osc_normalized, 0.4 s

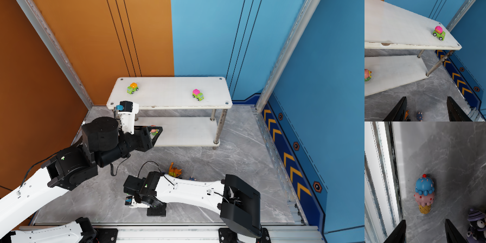R 104 38 71, 1 6 -100, 100 2 1, 53. L 273 34 364, 72 -61 -34, -43 -77 47, 54. Camera -54 -63 796, 64 0 -77, 0 -100 -1

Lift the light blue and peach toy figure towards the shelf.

[-0.029, -0.082, -0.244, -0.084, 0.023, -0.003, -0.06, 0.000, 0.000, 0.000, 0.000, 0.000, 0.000, -0.14]
